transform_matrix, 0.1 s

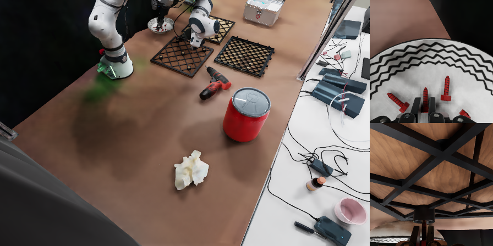R 147 -93 53, -84 12 -54, -14 -99 0, 11. L -83 -22 22, -29 -27 -92, -66 75 -1, 11. Camera 852 -1149 859, -30 48 -83, 85 52 0
right matrix: 0.531 -0.138 -0.836 0.147 -0.070 -0.990 0.119 -0.093 -0.845 -0.004 -0.535 0.053; gripper: 0.011
left matrix: -0.689 -0.663 -0.293 -0.083 -0.607 0.749 -0.266 -0.022 0.396 -0.005 -0.918 0.022; gripper: 0.011

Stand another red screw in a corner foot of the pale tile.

right matrix: 0.533 -0.134 -0.835 0.148 -0.070 -0.991 0.114 -0.093 -0.843 -0.003 -0.538 0.051; gripper: 0.000
left matrix: -0.690 -0.662 -0.293 -0.083 -0.606 0.749 -0.266 -0.023 0.396 -0.006 -0.918 0.021; gripper: 0.000
